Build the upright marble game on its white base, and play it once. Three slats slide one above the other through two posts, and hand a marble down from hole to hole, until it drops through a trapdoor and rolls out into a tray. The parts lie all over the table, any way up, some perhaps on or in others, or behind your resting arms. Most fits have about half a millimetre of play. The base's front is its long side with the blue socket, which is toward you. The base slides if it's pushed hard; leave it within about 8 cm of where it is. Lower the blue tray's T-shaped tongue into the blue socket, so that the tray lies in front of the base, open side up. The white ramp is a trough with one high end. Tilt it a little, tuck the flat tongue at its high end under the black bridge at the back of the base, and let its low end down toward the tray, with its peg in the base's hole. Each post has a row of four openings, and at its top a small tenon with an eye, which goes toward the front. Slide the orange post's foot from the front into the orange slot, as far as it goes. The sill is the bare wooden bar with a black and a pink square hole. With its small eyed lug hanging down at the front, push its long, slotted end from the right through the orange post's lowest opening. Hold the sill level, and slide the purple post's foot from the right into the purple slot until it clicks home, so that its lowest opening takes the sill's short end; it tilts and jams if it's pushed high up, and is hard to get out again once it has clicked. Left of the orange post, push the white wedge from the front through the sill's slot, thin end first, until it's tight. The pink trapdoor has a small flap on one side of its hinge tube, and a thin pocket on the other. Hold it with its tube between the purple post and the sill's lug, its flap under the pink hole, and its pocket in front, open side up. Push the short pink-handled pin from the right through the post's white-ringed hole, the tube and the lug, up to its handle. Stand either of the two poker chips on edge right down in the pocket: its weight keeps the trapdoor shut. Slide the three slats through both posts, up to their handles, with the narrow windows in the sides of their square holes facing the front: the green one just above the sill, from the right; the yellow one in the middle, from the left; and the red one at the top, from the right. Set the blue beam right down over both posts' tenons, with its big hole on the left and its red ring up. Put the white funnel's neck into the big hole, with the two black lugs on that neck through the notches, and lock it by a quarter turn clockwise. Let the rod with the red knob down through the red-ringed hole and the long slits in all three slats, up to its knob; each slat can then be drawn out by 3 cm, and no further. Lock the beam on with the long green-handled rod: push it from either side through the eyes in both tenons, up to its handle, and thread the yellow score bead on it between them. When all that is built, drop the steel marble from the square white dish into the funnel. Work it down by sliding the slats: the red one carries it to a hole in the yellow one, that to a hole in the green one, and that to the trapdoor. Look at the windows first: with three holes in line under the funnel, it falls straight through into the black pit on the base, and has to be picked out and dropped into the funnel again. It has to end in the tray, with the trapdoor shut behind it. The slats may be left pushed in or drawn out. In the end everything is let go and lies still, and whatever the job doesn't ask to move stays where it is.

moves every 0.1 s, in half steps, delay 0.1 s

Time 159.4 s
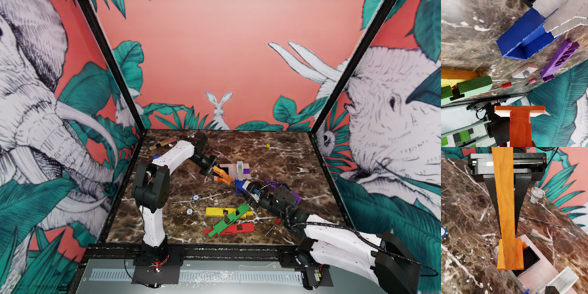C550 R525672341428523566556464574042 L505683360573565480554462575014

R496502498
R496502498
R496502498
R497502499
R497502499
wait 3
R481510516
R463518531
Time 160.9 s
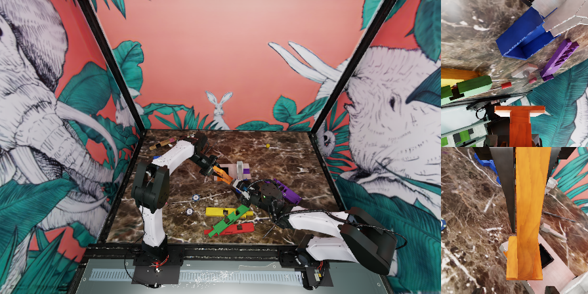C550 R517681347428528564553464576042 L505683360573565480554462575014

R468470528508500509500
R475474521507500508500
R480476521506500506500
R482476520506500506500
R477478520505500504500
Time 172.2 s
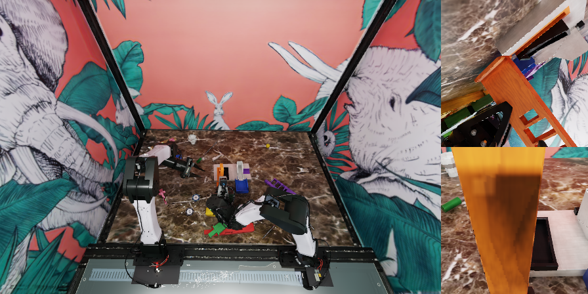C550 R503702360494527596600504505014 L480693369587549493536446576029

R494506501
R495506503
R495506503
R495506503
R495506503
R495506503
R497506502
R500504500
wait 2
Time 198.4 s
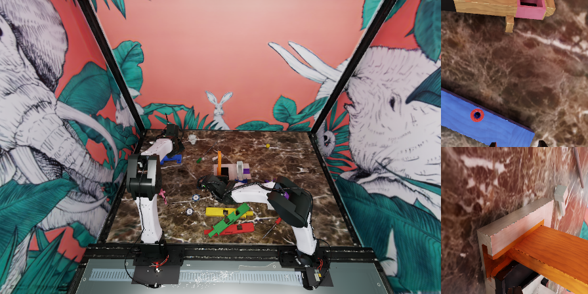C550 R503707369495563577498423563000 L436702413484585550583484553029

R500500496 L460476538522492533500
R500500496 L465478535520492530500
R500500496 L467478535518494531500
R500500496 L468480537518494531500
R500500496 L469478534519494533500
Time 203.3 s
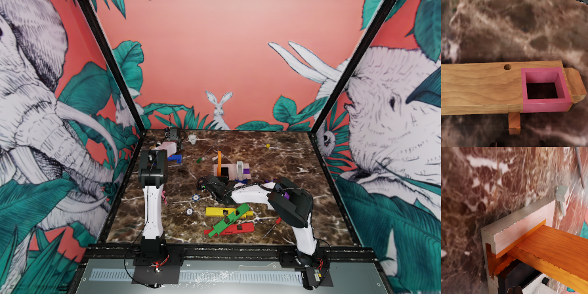C550 R503707368495564577498423563000 L424716432464572559586501551029

L479492524508496502500
L481492518508496502500
L481492516505496501500
L482492513505496501500
L482492513505496501500
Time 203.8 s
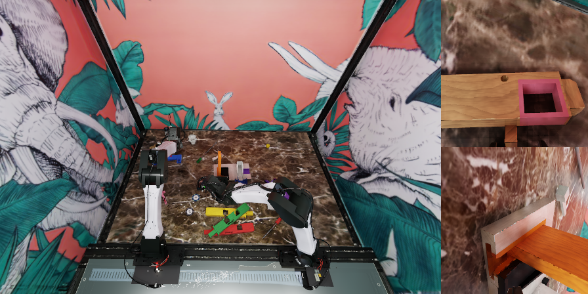C550 R503707368495564577498423563000 L424716434464571561586501550029

L481492511505496501500
L483492510505496501500
L483492510505496501500
L483492510505496501500
L483492510505496501500
L483492510505496501500
L483492510505496501500
L489492509505496501500
L495492508
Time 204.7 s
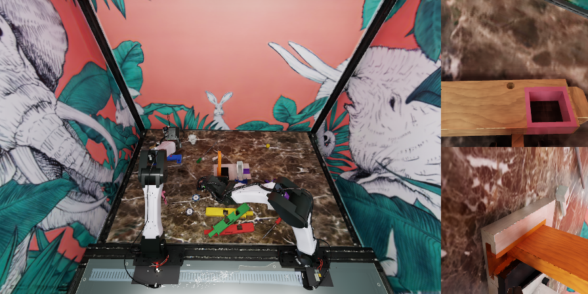C550 R503707368495564577498423563000 L422716435464570561586500551029

L499492505
L499492505
L499492505
L499492505
L499492505
L500492504
L500492504
L499492503
L499494503
L499494503
L499494503
L499492503
L499492503
L499492503
L501492502
L501494502
L500494500
L500494500
L500494500
L500494500
L500494500
L500494500
L498494501
L498494501
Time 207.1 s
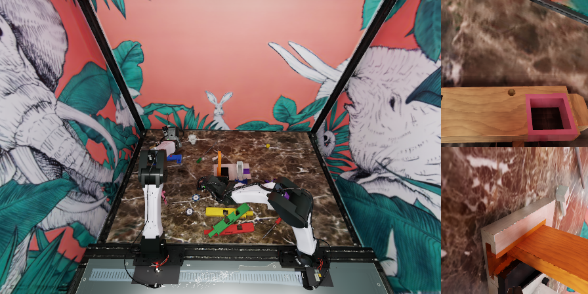C550 R503707368495564577498423563000 L422716435463570562586500552029

L500496500
hold
hold
hold
L499498498498500501471
L499498498498500501471
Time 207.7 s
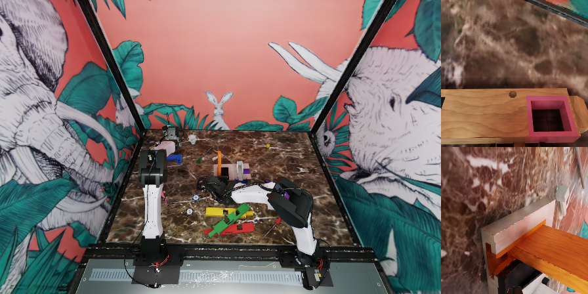C550 R503707368495564577498423563000 L421715436463569562585500552012

L499498498500500500489
L500498500500500500493
L500498500500500500493
L500498500500500500493
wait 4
L502476496
L504454491
L506432487
L504410484
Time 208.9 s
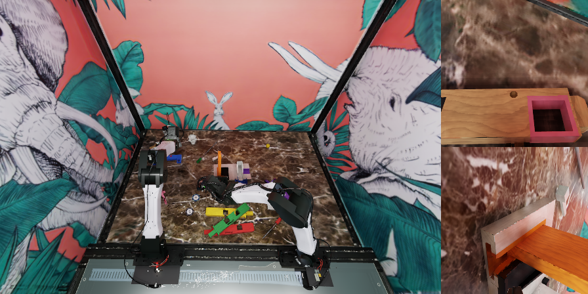C550 R503707368495563577498423563000 L421715435462570561585500552008

L505414488
L505420497507500500493
L505438501507500500493
L505452501507500500493
L505456501507500500493
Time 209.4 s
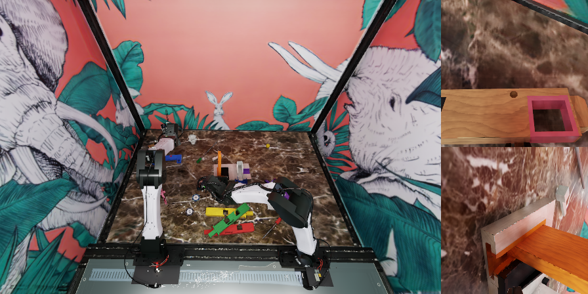C550 R503707368495563577498423563000 L421709433462571559585502552008

L505456501507500500493
L505454501507500500493
L506456503507500500493
L506454503507500500493
L505454504507500500493
L505454504509500499493
L505454504509500499493
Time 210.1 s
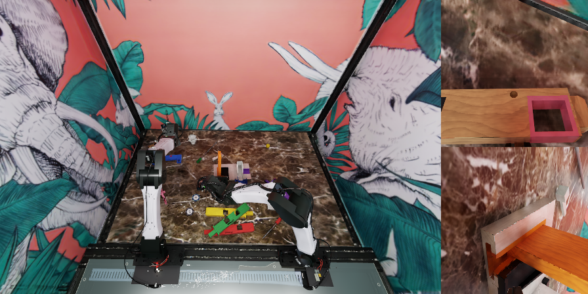C550 R503707368495563577498423563000 L421710433462572559585502552008

L505454504509500499493
L506454503509500499493
L506454503509500499493
L505454504509500499493
L506454503509500499493
L505456504509500499493
L505454504509500499493
L505454504509500499493
L506454503509500499493
L506454503509500499493
L505454504509500499493
L505454504509500499493
L506456503509500499493
R515490494491506512500 L506454503509500499493
R532482488483510526500 L505454504509500499493
R548472483476514538500 L505454504509500499493
R550468482471516545500 L505454504509500499493
R544474488471516542500 L519434489509500499493
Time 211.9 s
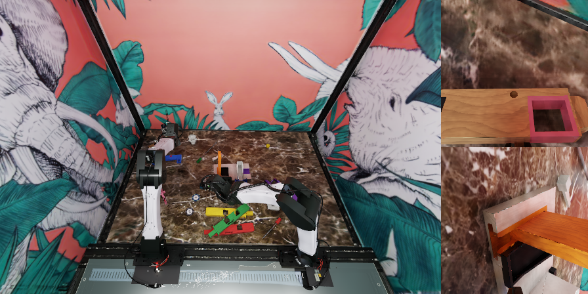C550 R507703365491567573508427568000 L421710433462572559585502552008

R536488486471514538500 L532412472509500499493
R531498482471510533500 L544396456507500500493
R523506484477506525500 L536416463505500501493
R522500487477508525500 L533430457
R522494490478508527500 L528448449
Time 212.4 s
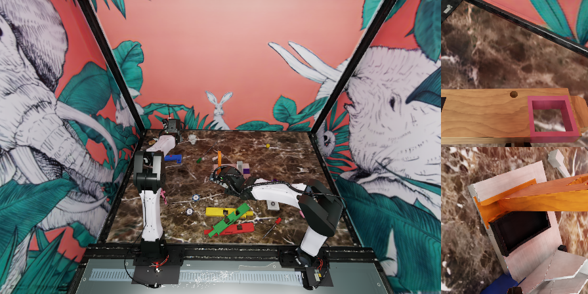C550 R514699363482574565529440575000 L427695430463568563586499551008

R528488493478510529500 L533450434494500501493
R524490493482508525500 L528452449
R522492494480506526500 L531442450
R524494493478506527500 L532440449
R531492493475508529500 L538440438498498501493
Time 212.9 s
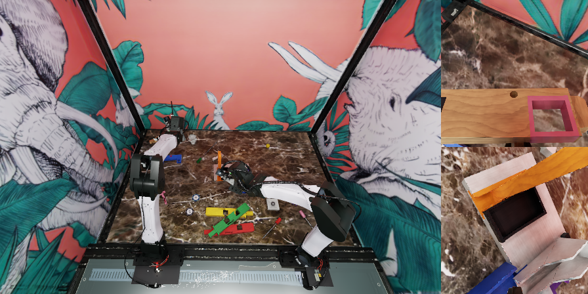C550 R519696363475576560541452577000 L433685422463568563586500550008

R522492494481506523500 L530454448
R518488494480504526500 L533454446499500503493
R519492493478504527500 L536460442
R530490496476506530500 L548458435498502504493
R523492496482506525500 L539464447
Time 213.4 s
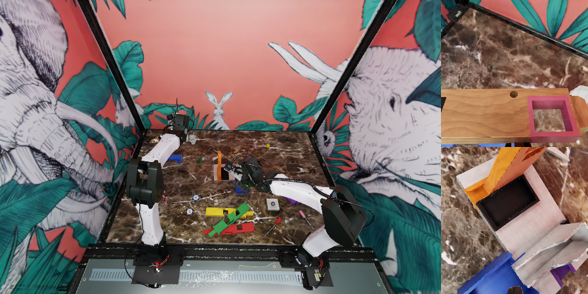C550 R525692364468577554552467578000 L442675414464567564587500549008

R518488494480504526500 L540464449501500502493
R518488494478504527500 L541468448501500502493
R523486496476504530500 L551470440499500503493
R520486498480504526500 L544476449
R516484495481504527500 L545478450502502503493
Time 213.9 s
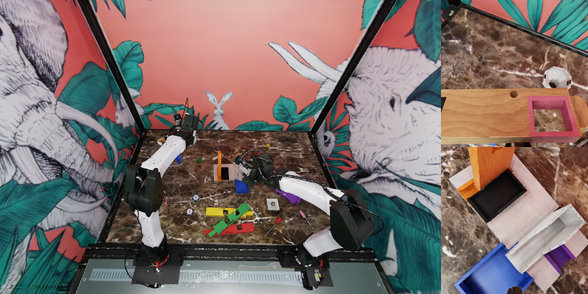C550 R531689365460577550562482577000 L454668407466566567589499545008

R516484495479502528500 L547482449502502503493
R521480500477504532500 L556482446503502505493
R516482500481504527500 L545482455
R512478500482502529500 L546486457503502505493
R513470502483502531500 L546490457503500505493
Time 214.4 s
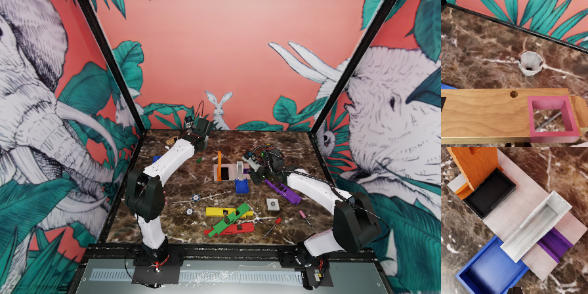C550 R536687366453576544568499574000 L467664400469564570591499540008

R520464507481504534500 L558488452506502506493
R513466506487502529500 L546490459505502504493
R509460507486502531500 L544488460505502504493
R511458507485502534500 L544490460505500504493
R519452512485504537500 L555490456506502506493
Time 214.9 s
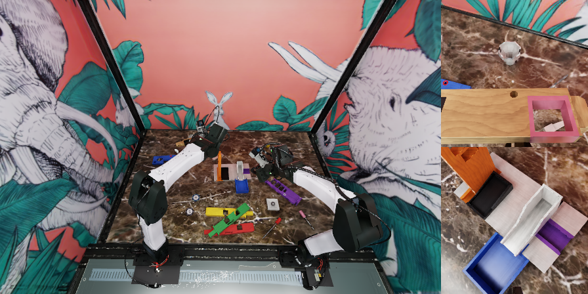C550 R541685367445573540571516569000 L480663394472562574593499536008

R513460511488502530500 L549490464505502504493
R509460507488500530500 L549488469508502505493
R510462506484500532500 L550492471508500505493
R519460512482504536500 L561498469507502508493
R514468512485502530500 L552506474502502508493
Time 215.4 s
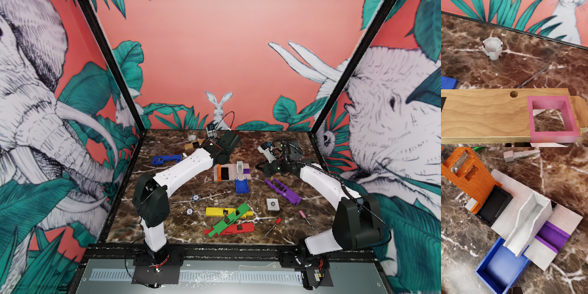C550 R547678370436566539571534562000 L494659386476557579595497531008

R512472509483502531500 L550510475502502508493
R514474508482500532500 L551508472503502510493
R521470513479504535500 L562506468506502510493
R516474511483502531500 L551506472503502510493
R512472509483500531500 L551510472503502510493
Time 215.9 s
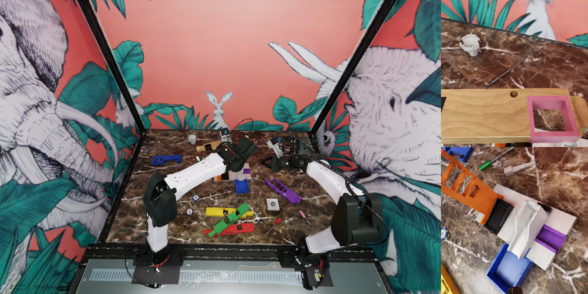C550 R552675373429560538569547554000 L507659381480554581597497526008

R514470508483500533500 L549510473504502511493
R523466515480504537500 L562508471506502510493
R518472510483502531500 L549510473504502511493
R516472507483502531500 L549516473504504511493
R517468509483502533500 L550520475505504513493
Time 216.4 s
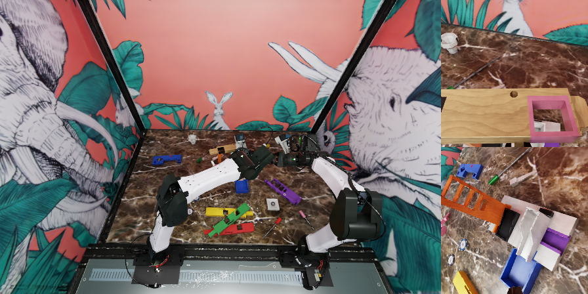C550 R557671375423552536564563545000 L522659375485551584598497520008

R526466513480504537500 L564522474507504512493
R520470511484502532500 L551522477504504511493
R508480505489498525500 L547538482505506513493
R497484499494496517500 L542550492507506512493
R496486500496494514500 L554562494511506510493
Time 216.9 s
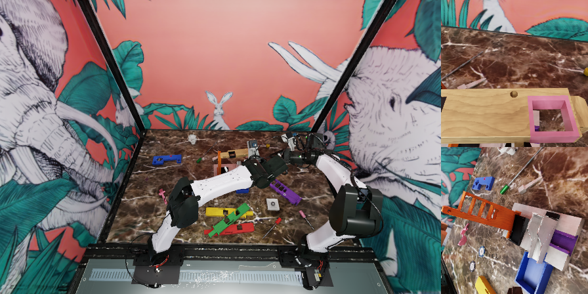C550 R560667377419546536558573537000 L533661371488548587599497515008

R497488502497496511500 L542558496507506512493
R497490502497496511500 L528562500505506513493
R498490504499496510500 L507558508504504511493
R498490504499496510500 L501558513506502510493
R499490503499496510500 L500556516505502509493
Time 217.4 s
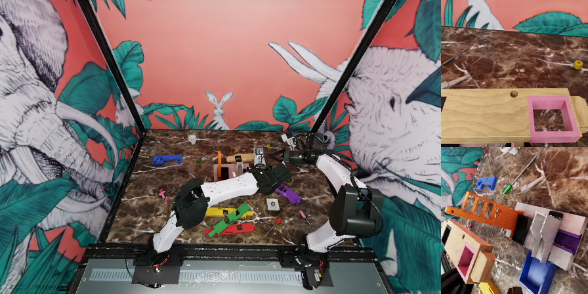C550 R560667377418545536557574536000 L540670370491545589599498511008

R498490504499496510500 L503552517506502506493
R498490504501494509500 L500556521506502506493
R498490504501496509500 L497564523505502509493
R498492504501496509500 L494568522505502509493
R498492504501494509500 L494570522502502508493
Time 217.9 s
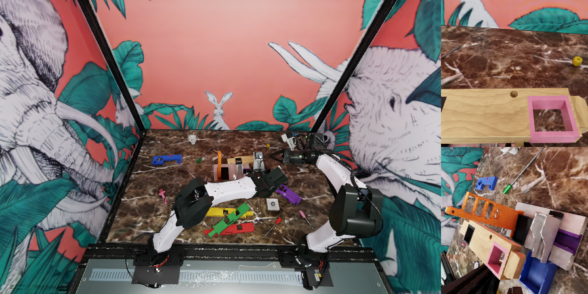C550 R560667377418545536557574536000 L541678373493542590600497509008

R499492503501496509500 L494570522502504508493
R499492503501496509500 L494568522501504506493
R498492504501494509500 L494568522501504506493
R498492504501494509500 L495564519500504504493
R498492504501494509500 L494562517499506505493
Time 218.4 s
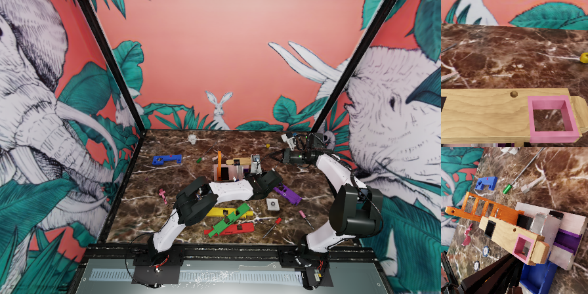C550 R560667377418545536557574536000 L540686376493540592600498508008

R498490504501494509500 L493558516499506505493
R498490504501494509500 L493552516499506505493
R499492503502496508500 L494550513497504506493
R500494500501496506500 L495544508497504506493
R500494500503498505500 L494544506497504506493
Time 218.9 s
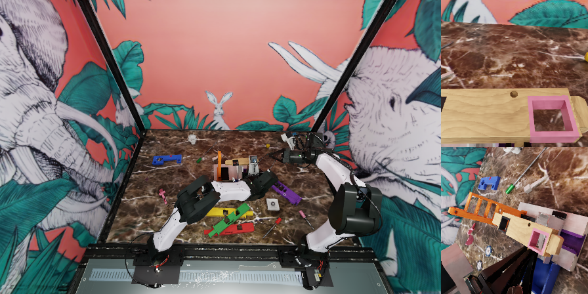C550 R560667377417544534555575536000 L539691380494538592600497507008

R501494502503498505500 L491546505495504508493
R501494502503498505500 L490548506495504508493
R501494502503498505500 L489550509495504508493
R501496502503498505500 L491546505493504509493
R501494502503498505500 L494542501493504509493
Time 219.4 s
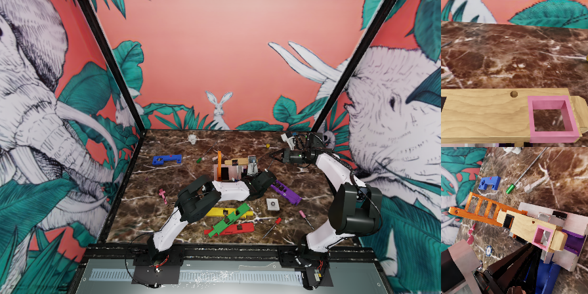C550 R560666377417544534555575536000 L538693381495537593600497507008

R501496502 L495538499493504509493
L496534498495504508493
L495534499495504508493
L495536499495504508493
L494536497493504509493
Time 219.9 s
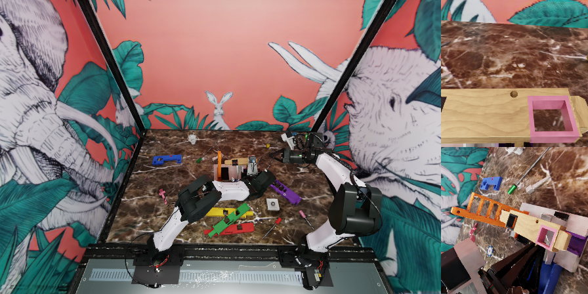C550 R559666377417543534554576537000 L539694381495537593600497506008

L494536497493504509493
L494536497493504509493
L494536497493502509493
L494536497493502509493
R502504499 L492536498493502509493
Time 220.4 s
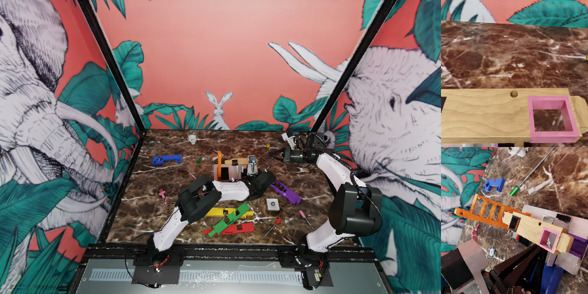C550 R560665377416542534553576538000 L539694381496537593600496506008

R502504499 L494536497493502509493
L492536498493502509493
L494536497493502509493
L494536497493502509493
L494536497493502509493
L492536498493502509493
L492536498493502509493
L492532498495502508493
L492528498495502508493
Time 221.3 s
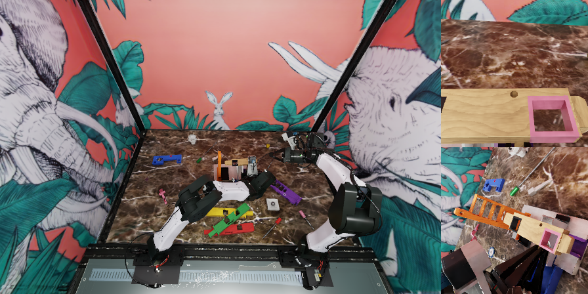C550 R560665377416541535553576538000 L539695381495538592600497506008

L494526497495502508493
L492526498495502508493
L494526497495502508493
L495526499495502508493
L488526500495500508493
L482526501495500508493
L478526502495498508493
L473526502495498508493
L474520504497496506493
L476516503499496505493
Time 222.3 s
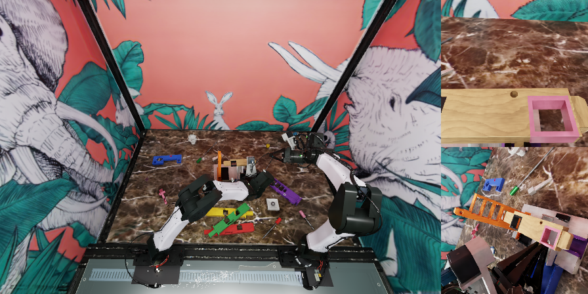C550 R560666377416542534553576538000 L537697382494539592600499507008

L482512501
L486510499
L487508498
L488506500
L488506500
L488506500
L488506500
L488506500
L488506500
L488506500
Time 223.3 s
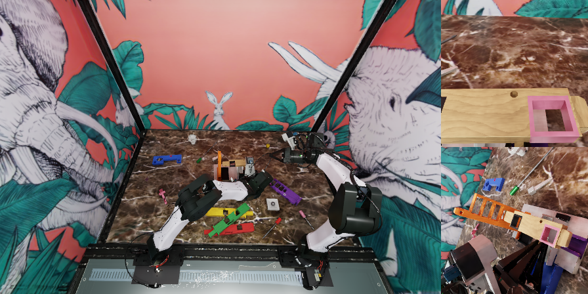C550 R560666377416542534553576537000 L535698382493539592600500508008

L491502501
L494498501
L496496500
L496496500
L496496500
L496496500
L496496500
L497496502
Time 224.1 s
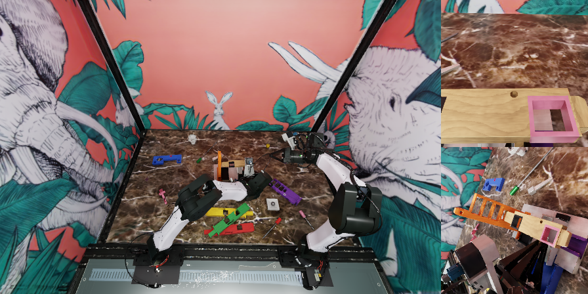C550 R560666377416542534553576537000 L534699382492540591600501508008

L498494501
L498494501
L498496501
L498496501
L498496501
L498496501
L498496501
L498496501
hold
L500496500
hold
L502496499
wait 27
L500498496499504498493
L499496491499508498493
L499498491499508498493
L501504495498508497493
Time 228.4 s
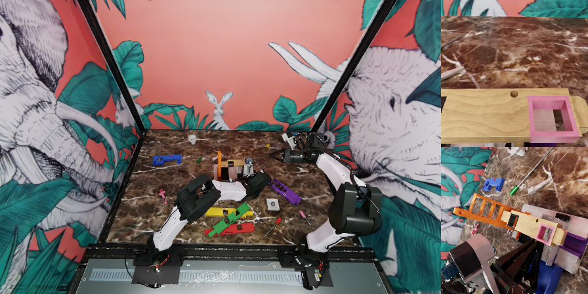C550 R560666377416542534553576537000 L533697381492539592600502508008

L503510498496506498493
L505514497496506498493
L507516496496504498493
L505514497
L505514497
L505514497
L505514497
L505514497
L503514498
L505514497
L505514497
L502514496
L503514498
L503514498
L502514496
L502514496
L502514496
L503514498
L503514498
L503512498
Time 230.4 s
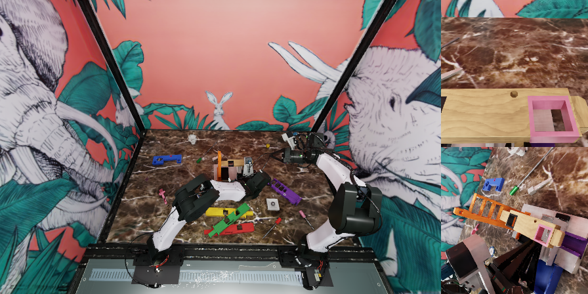C550 R560666377416542534553576537000 L533697381494539592600501506008

L502512496
L501512497
L501512497
L502512499
L503510498
L502510499
L503510498
L502510499
L503510498
L502510499
L503510498
L503510498
L503510498
L502510499
L502510499
L502510499
L503510498
L503510498
L503510498
L502510499
L502510499
L502510499
L502510499
L502508499
L502508499
L502506499
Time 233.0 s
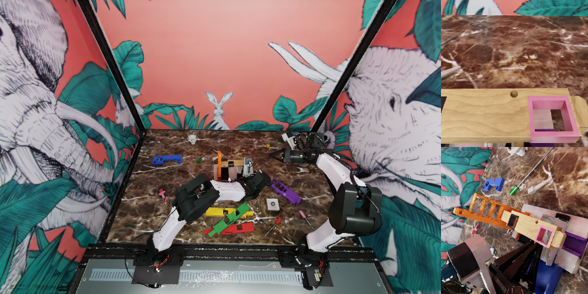C550 R560666377416542534553576537000 L533697381495540592600501505008

L502506499
L500506500
L500506500
L500506500
L499506498
L499506498
L500506500
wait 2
L498504501
L496504500
L494504501
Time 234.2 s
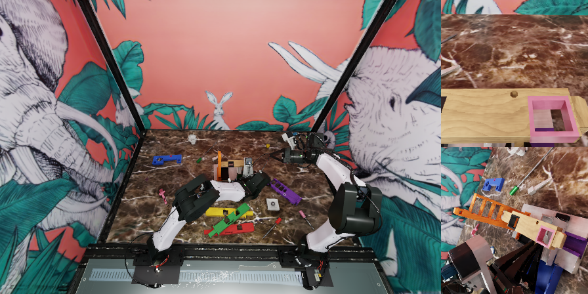C550 R560666377416542534553576537000 L533698381495540592600500505008

L494504501
L492500502501498502493
L490498503
L490500503
L490498503
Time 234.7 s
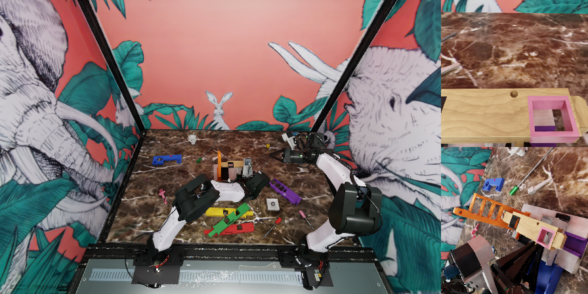C550 R560666377416542534553576537000 L533699380495540591600501505008

L491496505
L493496504
L493496504
L493496504
L493496504
L493496504
L493496504
L493496504
L493496504
L493496504
L492498502
L494498501
L494498501
L494498501
L494498501
L494498501
L494498501
L494498501
L494498501
L494498501
L494498501
L496498500
L496500500
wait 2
L502500499
L506500499500500500493
L511500498
L515500498502502499493
L509496499
L504492500501500497493
L504494500
L504494500
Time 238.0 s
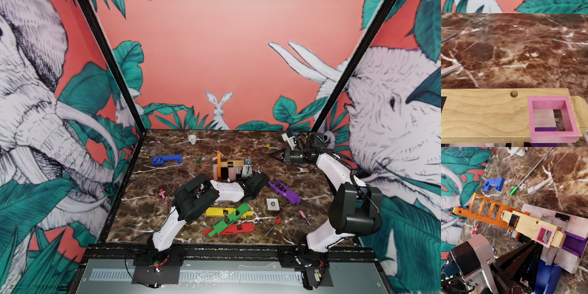C550 R560666377416542534553576537000 L532698381495540591600501505008

L508496498
L515498494
L515498494
L516498495
L518498494501502495493
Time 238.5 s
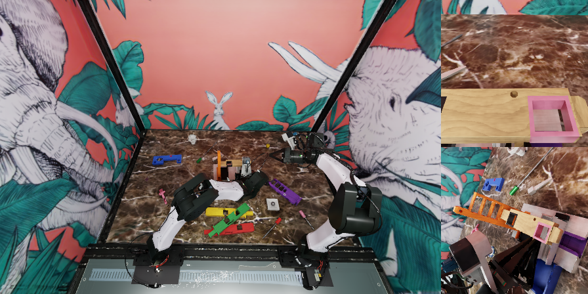C550 R560666377416542534553576537000 L531698382493540591600502507008

L518498494501502495493
L518498494501502495493
L518496494501502495493
L518496494501502495493
L518496494501502495493
L516496495501502495493
L518496494501504495493
L516496495501502495493
L517496497501502495493
L517496497501502495493
L517496497501502495493
L516496495501504495493
L517496497501502495493
L516496495501502495493
L518496494501504495493
L517496497501504495493
L517496497501502495493
L516496495501502495493
L518496494501504495493
L517496497501504495493
L517496497501502495493
L516496495501502495493
L518496494501502495493
L517496497501504495493
L517496497501502495493
L517496497501502495493
L518496494501504495493
L516496495501504495493
L517496497501502495493
L517496497501502495493
L516496495501502495493
L517496497501504495493
L517496497501504495493
L516496495501504495493
L518496494501504495493
L518496494501504495493
L516496495501502495493
L517496497501502495493
L517496497501502495493
L517496497501504495493
L516496495501504495493
L518496494501504495493
L518496494501504495493
L518496494501504495493
L517496497501502495493
L517496497501502495493
L513496499501502495493
L513496499501502495493
L513496499501502495493
L508496498501502495493
L501498497501502495493
L500498496501502495493
L497498495500504496493
L495496496499504494493
L495498496499504494493
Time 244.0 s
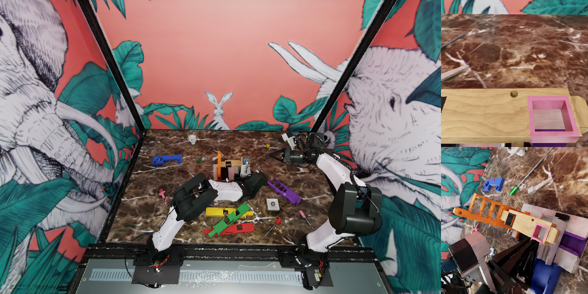C550 R560666377416542534553576537000 L530698381493540591600501507008

L494500497500504496493
L492500495
L495500496
L495500499500504496493
L495500499500506496493
